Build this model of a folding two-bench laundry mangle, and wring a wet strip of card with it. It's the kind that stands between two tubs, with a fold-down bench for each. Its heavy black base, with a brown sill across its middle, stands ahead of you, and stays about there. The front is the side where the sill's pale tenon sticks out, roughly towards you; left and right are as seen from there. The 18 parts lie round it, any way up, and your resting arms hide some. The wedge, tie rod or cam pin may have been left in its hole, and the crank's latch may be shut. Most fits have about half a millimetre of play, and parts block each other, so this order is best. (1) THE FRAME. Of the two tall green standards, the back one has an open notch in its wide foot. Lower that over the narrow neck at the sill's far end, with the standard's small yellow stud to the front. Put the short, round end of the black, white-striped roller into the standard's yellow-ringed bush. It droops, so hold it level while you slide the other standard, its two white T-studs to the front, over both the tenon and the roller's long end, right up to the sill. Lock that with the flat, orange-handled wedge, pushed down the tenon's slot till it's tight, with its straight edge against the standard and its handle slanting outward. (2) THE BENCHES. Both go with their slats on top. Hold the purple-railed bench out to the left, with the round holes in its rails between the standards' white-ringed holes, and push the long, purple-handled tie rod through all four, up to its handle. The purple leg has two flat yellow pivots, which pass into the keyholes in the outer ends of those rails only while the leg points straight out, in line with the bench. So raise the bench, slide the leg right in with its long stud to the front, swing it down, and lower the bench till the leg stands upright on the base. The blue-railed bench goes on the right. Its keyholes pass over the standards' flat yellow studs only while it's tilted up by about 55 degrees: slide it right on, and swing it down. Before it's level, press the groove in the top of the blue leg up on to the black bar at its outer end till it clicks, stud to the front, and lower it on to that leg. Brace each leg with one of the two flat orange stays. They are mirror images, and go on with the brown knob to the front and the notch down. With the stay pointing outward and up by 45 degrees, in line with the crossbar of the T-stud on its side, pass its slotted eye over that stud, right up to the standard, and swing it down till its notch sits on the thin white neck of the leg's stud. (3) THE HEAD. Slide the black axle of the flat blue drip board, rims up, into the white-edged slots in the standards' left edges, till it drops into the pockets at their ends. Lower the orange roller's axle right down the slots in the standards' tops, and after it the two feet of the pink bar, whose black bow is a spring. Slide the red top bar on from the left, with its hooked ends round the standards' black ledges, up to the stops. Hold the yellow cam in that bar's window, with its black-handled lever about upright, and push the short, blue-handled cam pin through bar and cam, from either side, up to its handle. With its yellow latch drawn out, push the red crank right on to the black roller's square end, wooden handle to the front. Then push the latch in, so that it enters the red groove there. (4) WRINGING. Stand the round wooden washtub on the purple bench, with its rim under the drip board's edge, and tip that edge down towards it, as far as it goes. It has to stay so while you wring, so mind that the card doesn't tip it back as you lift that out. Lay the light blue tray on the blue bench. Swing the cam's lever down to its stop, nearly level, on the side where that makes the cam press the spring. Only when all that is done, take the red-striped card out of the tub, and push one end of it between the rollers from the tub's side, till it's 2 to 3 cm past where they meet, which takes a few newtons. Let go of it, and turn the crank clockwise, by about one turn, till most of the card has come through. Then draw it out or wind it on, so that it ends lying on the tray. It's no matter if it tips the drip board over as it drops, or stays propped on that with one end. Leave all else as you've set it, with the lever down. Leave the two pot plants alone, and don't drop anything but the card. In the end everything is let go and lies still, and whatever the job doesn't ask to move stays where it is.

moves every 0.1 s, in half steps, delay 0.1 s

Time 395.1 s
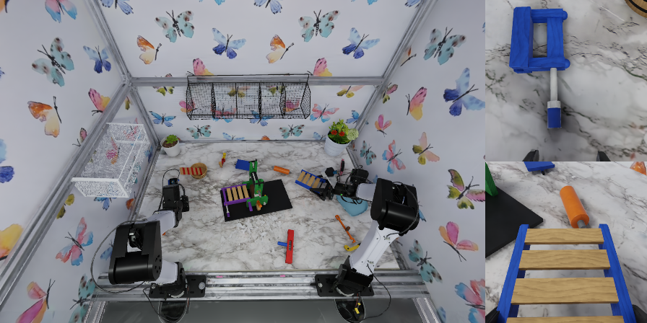C551 R586709386423538551556502583083 L425713366481572567598508519039

L482488505508492506500
L482488505508492506500
L484492503506494506500
L488496499502494504500
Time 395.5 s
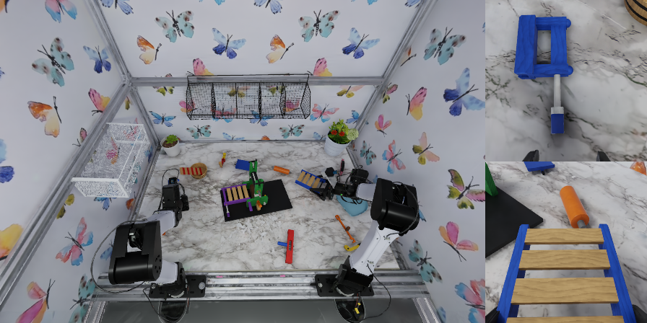C551 R586709386423538551556502583083 L424712366480571568598508520039

L492500498
L496502496
L498502496
hold
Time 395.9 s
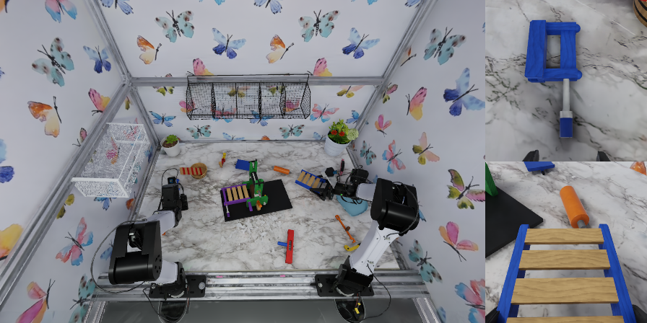C551 R586709386423538551556502583083 L423711367477569568597510523039

hold
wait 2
L498514510
L493526522
L489534531
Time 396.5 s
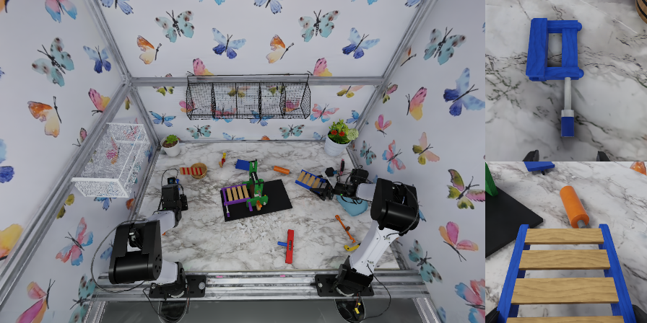C551 R586709386423538551556502583083 L422712367476570567597510523039

L490530540
L492510546510504500500
L496498546510506502500
L501500530506506500500
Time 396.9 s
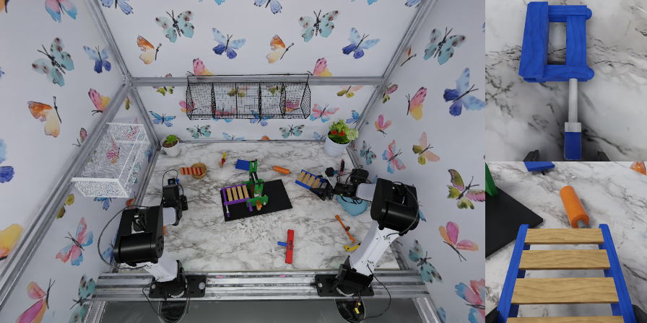C551 R586709386423538551556502583083 L420718370475571566596510525039

L505500520502506500500
L505500514500506500491
L505500512500506500491
L505500512
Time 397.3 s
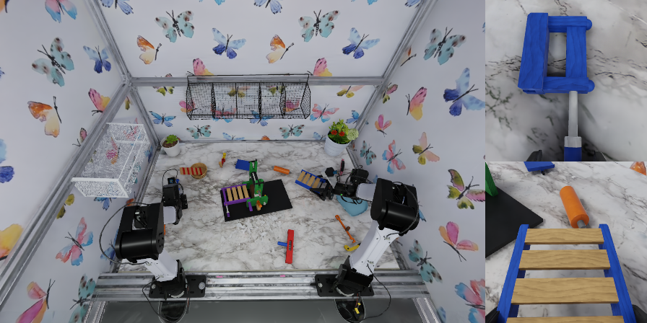C551 R586709386423538551556502583083 L420718371475569568596510525033

L505500512
L506498510
L504500506
L504500504500502500491
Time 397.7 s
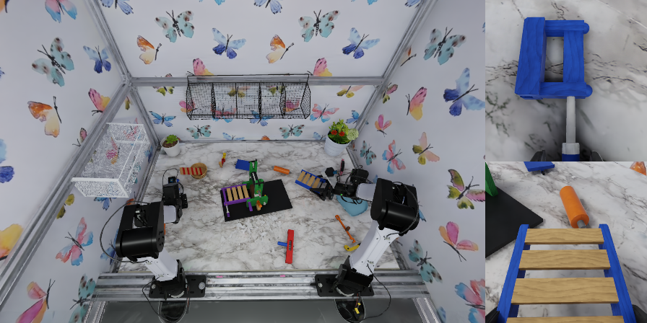C551 R586709386423538551556502583083 L420718372476569568597511524031

L502500502500502500491
L500498502500500500495
L500498500
hold
